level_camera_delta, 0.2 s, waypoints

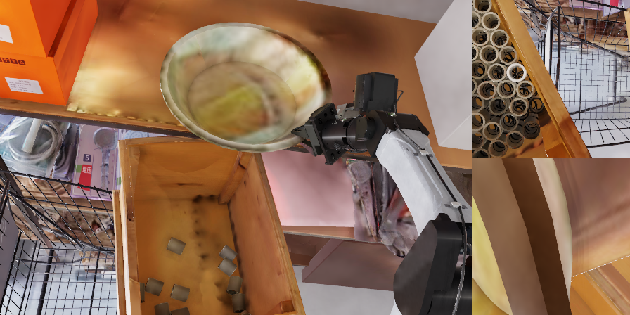R 237 662 504, -50 74 46, 51 68 -53, 14. L -358 530 235, -1 90 43, 100 -2 6, 92. Camera 720, 14 83 54, 99 -16 0

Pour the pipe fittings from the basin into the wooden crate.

R496502499500499501532 L500500500500500500500
